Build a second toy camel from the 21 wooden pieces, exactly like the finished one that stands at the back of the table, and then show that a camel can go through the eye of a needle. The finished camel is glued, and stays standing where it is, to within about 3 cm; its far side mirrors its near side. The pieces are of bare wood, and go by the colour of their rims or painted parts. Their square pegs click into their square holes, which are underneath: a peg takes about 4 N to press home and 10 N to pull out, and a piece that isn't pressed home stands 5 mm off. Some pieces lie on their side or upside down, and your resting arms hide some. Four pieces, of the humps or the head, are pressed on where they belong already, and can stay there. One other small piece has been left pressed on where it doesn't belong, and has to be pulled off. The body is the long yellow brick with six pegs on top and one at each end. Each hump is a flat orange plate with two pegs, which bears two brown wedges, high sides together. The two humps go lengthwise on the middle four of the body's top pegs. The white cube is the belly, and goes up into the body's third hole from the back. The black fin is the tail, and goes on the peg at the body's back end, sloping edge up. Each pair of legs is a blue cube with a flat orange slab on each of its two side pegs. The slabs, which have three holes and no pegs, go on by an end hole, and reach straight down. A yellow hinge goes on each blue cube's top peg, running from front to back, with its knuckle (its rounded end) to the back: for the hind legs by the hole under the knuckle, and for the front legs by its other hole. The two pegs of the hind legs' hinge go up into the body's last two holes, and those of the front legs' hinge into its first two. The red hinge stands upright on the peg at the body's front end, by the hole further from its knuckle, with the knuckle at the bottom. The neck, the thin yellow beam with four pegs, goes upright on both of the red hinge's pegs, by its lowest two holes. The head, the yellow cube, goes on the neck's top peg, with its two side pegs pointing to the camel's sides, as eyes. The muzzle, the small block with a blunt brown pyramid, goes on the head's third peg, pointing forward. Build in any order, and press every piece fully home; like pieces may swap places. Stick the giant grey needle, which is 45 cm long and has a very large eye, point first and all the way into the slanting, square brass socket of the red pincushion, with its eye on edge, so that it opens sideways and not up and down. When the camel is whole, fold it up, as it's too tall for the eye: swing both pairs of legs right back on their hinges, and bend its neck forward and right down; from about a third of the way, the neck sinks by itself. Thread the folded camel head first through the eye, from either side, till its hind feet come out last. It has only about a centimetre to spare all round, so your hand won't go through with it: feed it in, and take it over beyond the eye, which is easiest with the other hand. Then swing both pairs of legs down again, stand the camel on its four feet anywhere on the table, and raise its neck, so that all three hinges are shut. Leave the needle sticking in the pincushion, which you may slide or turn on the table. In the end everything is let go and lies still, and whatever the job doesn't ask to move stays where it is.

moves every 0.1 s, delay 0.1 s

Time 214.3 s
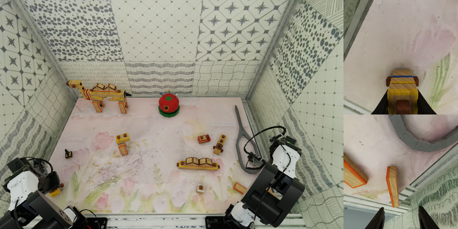C551 R607697316519597484581494559046 L366703316487597521585500553031

R496512487494499504500 L505503496498500498490
R495513488494499504500 L505503496498500498490
R494514488494499504500 L505503496498500498490
R494512487494500504500 L505503496498500498490
R494509488495500504500 L505503496498500498490
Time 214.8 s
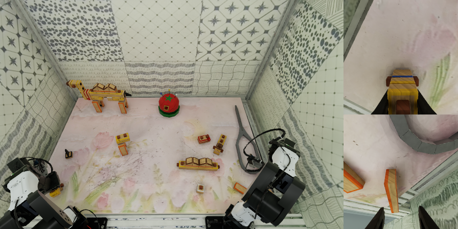C551 R607701316519597484580494560046 L366703316487597521585500553031

R494506489495500504500 L505503496498500498490
R494505488494500504500 L505503496498500498490
R493505488494500505500 L505503496498500498490
R493505488494500505500 L505503496
R493505488494500505500 L505503496498500498490
R493505488494500505500 L505503496498500498490
R493504488494500505500 L505503496498500498490
R492504488494500505500 L505503496498500498490
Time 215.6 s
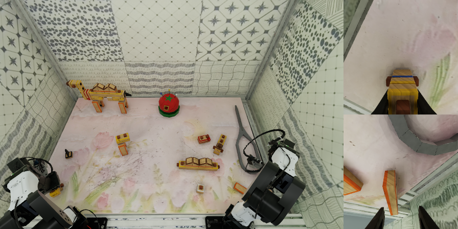C551 R608701316519597484580494560046 L366703316487597521585500553031

R492504489495500504500 L505503496
R493503489495500504500 L505503496
R493503489495500504500 L505503496498500498490
R493502490495500504500 L505503496498500498490
R493502490495500504500 L505503496
R493502490495500504500 L505503496
R493502490495500504500 L505503496
R493502490495500504500 L505503496498500498490
R493502490495500504500 L505503496
R494502491496500503500 L505503496498500498490
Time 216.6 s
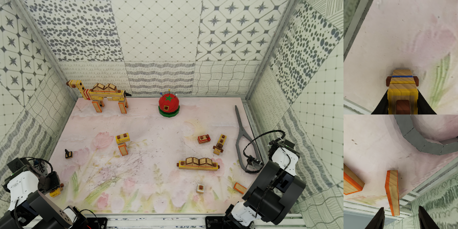C551 R607702314517597482580497560046 L366703316487597521585500553031

R496501494497500502500 L505503496
R497501496 L505503496498500498490
R498501497 L505503496
R498501498 L505503496
R498501498 L505503496
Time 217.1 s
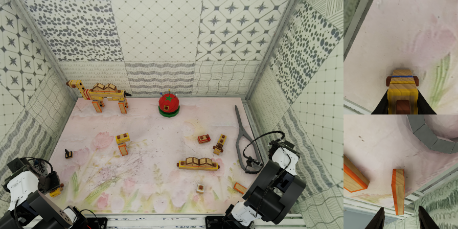C551 R606702313516597480580499560046 L366703316487597521585500553031

R498501498 L505503496
R500507497 L504495497
R501514496 L503487498
R502519495 L504476506500503500490
R505520496 L500466518504506504490
R506516499 L495458535510511509490
R507512502502500498500 L491453546514513512490
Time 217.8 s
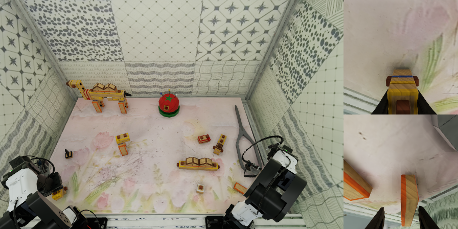C551 R606708310513596477580503559046 L373699314496599513587497548031

R507508504502500498500 L490458544515511512490
R506504504 L494459545516512511490
R504502503 L498459546516513510490
R503501502 L501456550517515510490
R502501502501500499460 L504455552519515510490
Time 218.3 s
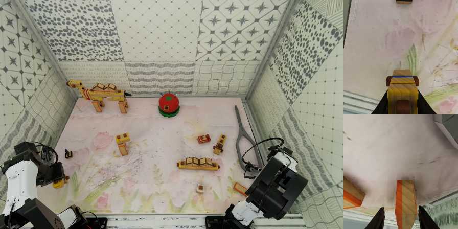C551 R607710310514597478580502559046 L377688324494598519595499531031

R502501502501500499460 L508456551519516509490
R502501502501500499476 L511459549519515507490
R502495502501500499486 L514459548519516506490
R502489502501500499486 L518459549520516506490
R502486502501500499486 L518461547520515505490
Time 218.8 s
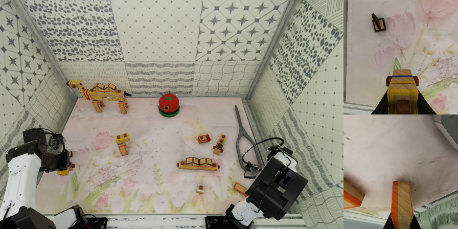C551 R606710310514597478580502559015 L385679333496596528599500511031

R500479504503502498490 L522461547520516504490
R498473507505503498490 L524460546521516504490
R496471508506504498490 L525461545521516503490
R488474511508508499490 L528461544522516502490
R479479512509511501490 L531460544523516501490
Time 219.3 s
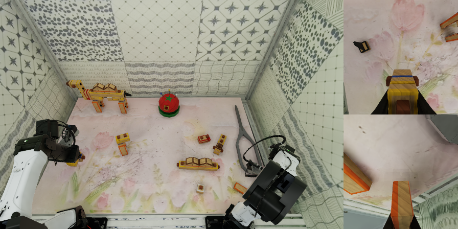C551 R606703310514597479582500557015 L397673340502594535599501490031

R476482513510513502490 L531461544523515501490
R472482515511515503490 L534460543524516500490
R470483517512517505490 L536459543524516499490
R470483517512517505490 L536458542525515498490
R469483518512518506490 L539458541525515496490
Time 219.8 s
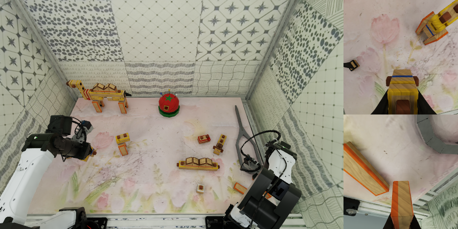C551 R596699313508599486589499545015 L410669344511592539595502469031

R468482519512520506490 L542458539525516495490
R469483519511519507490 L543458538525516494490
R468483519511520508490 L546457536526516493490
R467483519510520508490 L549456533526516492490
R468483518509519508490 L549456531525516492490
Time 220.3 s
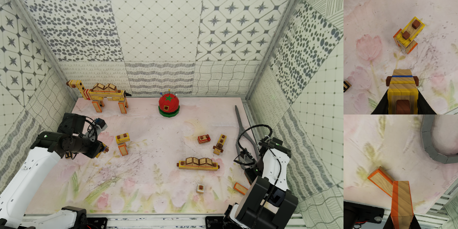C551 R585695317499600493596503527015 L425666346521588542587503450031

R467482519509520509490 L551456528525516491490
R467482519508521510490 L552456526525516490490
R467482519508520510490 L552456524525516489490
R467482519507520511490 L553457521524516487490
R467482518506520512490 L555458518524516486490
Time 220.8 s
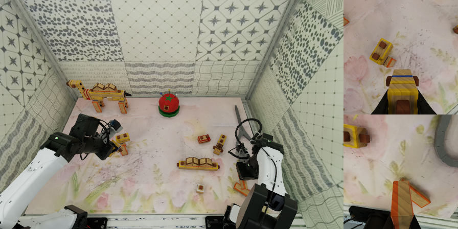C551 R574692321489599499599511508015 L440663345533584543574504433031

R467482518505519512490 L555460515523516486490
R466482519504519512490 L556463510522516485490
R466482519504519513490 L556466506521516485490
R466482519503519513490 L556466504520516484490
R466482518502519513490 L555465501520516482490
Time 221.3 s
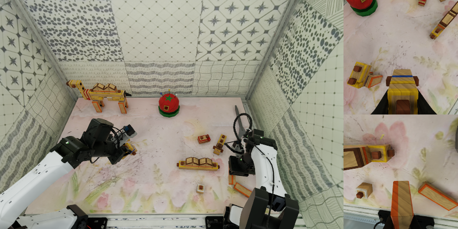C551 R562689325477597502597523488015 L456663339546579539559506419031

R465481519501519513490 L555464499520516481490
R466481518500518514490 L554464497520516481490
R464481519498519515490 L554462493519516479490
R462482520497520516490 L554460491519517478490
R467484518497517514490 L547458495518514479490
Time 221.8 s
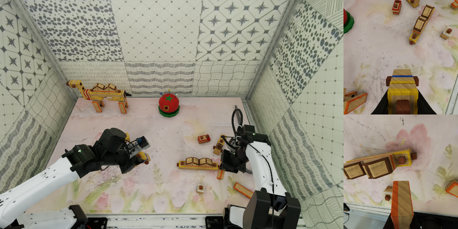C551 R551685329465594503589534469015 L470666331558575532542506409031

R464482519496518515490 L545456494518514478490
R461480522494519516490 L545456493517514477490
R455479524492520518490 L540457499516513478490
R453478525491520519490 L535455507515511478490
R453478524489520519490 L527453518515508479490
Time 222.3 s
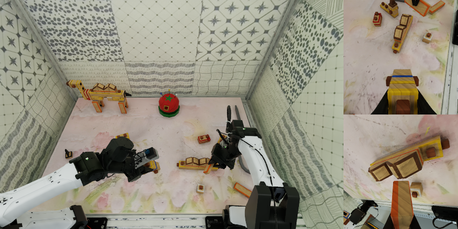C551 R538682333451587500575541448015 L479666324567570525529507404031

R453477523487520519490 L522455523514506481490
R453476523485519518490 L519458522513504483490
R453476522484518518490 L520458518513503484490
R453476521483516517490 L521456514513504483490
R454476519482516517490 L521455515513503483490
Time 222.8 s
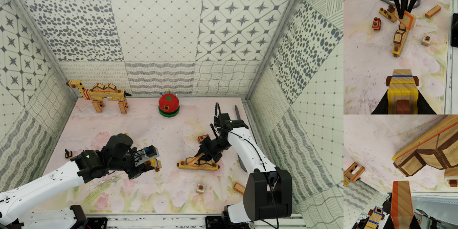C551 R523677339437578493555538425015 L479666326569568524527507404031

R454476519481514516490 L521455515513503483490
R455476517480514515490 L520455516514502484490
R455475517478512515490 L520455516514502484490
R455475515477511514490 L520456516514502484490
R456475514476510513490 L520455516514502484490
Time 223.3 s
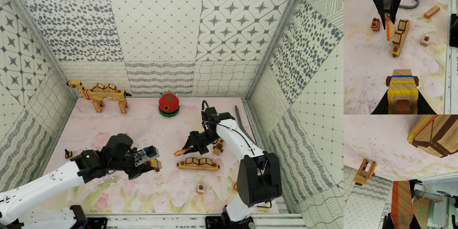C551 R508673345426566484538522410015 L479666326569568523526506404031

R457476511476509512490 L520455516514502484490
R460476509476508511490 L520455516513502484490
R464477507477507510490 L520456516513502484490
R473480504483505508490 L520455516513502484490
R476482501484504507490 L520455516513502483490
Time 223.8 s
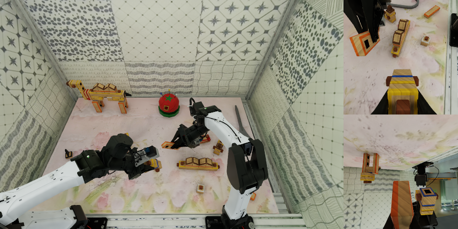C551 R496670349420554476529500404015 L479666326569568523526506404031

R478482500485503507490 L520455516513502483490
R480483501487502506490 L520455516514502483490
R483486497489501506490 L520455516514502484490
R487487493491501505490 L520455516514502484490
R488487491493500505490 L520455516513502484490
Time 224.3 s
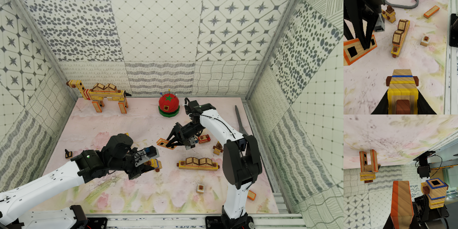C551 R492668349418549471526488404015 L479666326569568523525506403031

R491489489494500505490 L520455516513501484490
R493490488496500505490 L520455516513501484490
R495491486497500505490 L520455516513501483490
R494488489499500505490 L520455516513501483490
R493483493501500506490 L520455516513501484490
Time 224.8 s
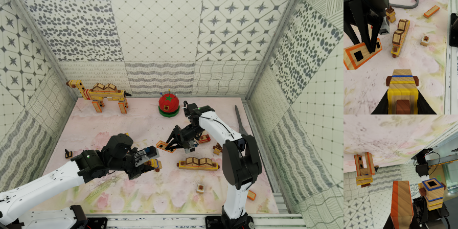C551 R492670346418548469525481405015 L479666326569568523525506403031

R492482496502499506490 L520455516514502484490
R493483496502499506490 L520455516514502484490
R493484496501499505490 L520455516513501483490
R493484496501499505490 L520455516513501483490
R493484496501499505490 L520455516513501483490
R493484496501499505490 L520455516514501484490
R493484496501499505490 L520455516514502484490
R494485497501500505490 L519456515513501484490
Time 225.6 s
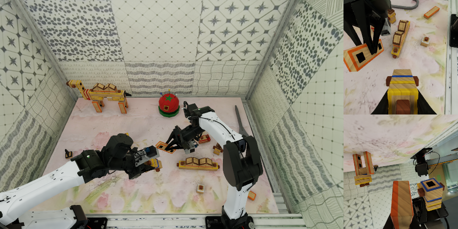C551 R491669345418547468526482405015 L480666326570568523525507404031

R496487499502500504490 L518458515512501485490
R498491501502500503490 L518459514512501485490
R498495502 L517459514512501485490
R498497502 L517460514512501485490
R498497502 L517460514512501485490
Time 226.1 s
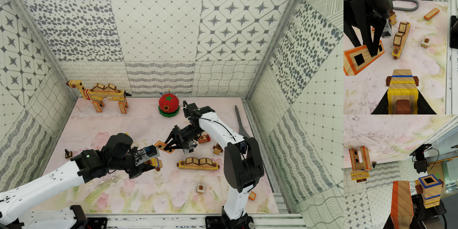C551 R490666344416545468527483405015 L480665326570567524525507404031

R499497502 L517460514512501485490
R499497502 L517460514512501485490
R499497502 L517460514512501486490
R499497502 L516462513511501486490
R498497502 L515465512510501487490
R499497502 L514467511510501488490
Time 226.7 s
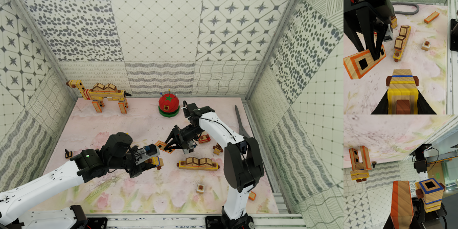C551 R490666344416545468527483405015 L481663327572565525525508404031

R499498502 L513468511510501488490
R499499501 L513468512510501488490
R499499501 L513468511510501488490
R499499501 L513468512510501488490
R498498507 L515465510509501489490
R496498512 L516463509507501490490
R493497520498500502490 L518456510506502491490
R492503524494500503490 L519457510504502492490
